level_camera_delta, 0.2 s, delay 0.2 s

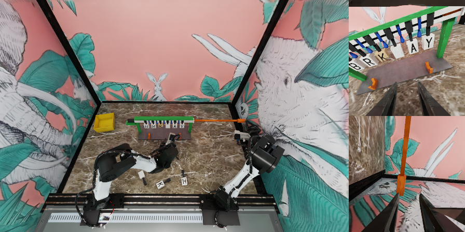R 468 730 531, -21 -3 98, -7 -100 -5, 41. L -24 807 451, 8 30 95, 96 23 -15, 42. Camera 897, 1 78 63, 100 -1 0

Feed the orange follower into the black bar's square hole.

R503515500494503509501 L537498525517498482499
